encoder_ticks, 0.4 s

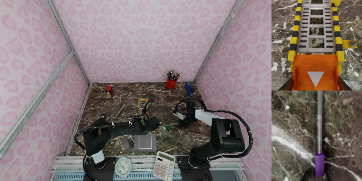R joints -4 88 43 -38 -6 -43, 256 -299 14, 12 10 -99, 65 -76 0, 26. L joints -64 98 62 -35 -30 -55, 236 15 76, 56 -3 -83, -6 -100 -1, 65. Camera -122 59 876, 65 1 -76, -1 -100 -2
2005,3049,2537,1614,1981,1554,26,1324,3165,2748,1653,1709,1420,65

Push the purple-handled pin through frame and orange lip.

2003,3051,2535,1632,1966,1553,26,1327,3167,2747,1657,1724,1424,52
